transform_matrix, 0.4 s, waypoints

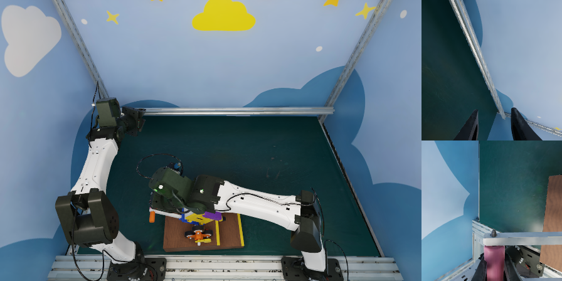R 153 222 238, 21 67 -71, 5 -73 -68, 20. L 483 311 295, 84 -26 -47, 42 -22 88, 35. Camera -126 36 892, 63 1 -78, 0 -100 -1
right matrix: 0.976 0.051 0.213 0.153 -0.108 -0.730 0.675 0.222 0.190 -0.681 -0.707 0.238; gripper: 0.020
left matrix: 0.338 0.416 0.844 0.483 0.938 -0.224 -0.265 0.311 0.079 0.881 -0.466 0.295; gripper: 0.035

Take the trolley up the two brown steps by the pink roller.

right matrix: 0.975 0.044 0.219 0.155 -0.108 -0.765 0.636 0.214 0.195 -0.643 -0.741 0.226; gripper: 0.000
left matrix: 0.340 0.416 0.844 0.483 0.937 -0.224 -0.267 0.311 0.078 0.881 -0.466 0.295
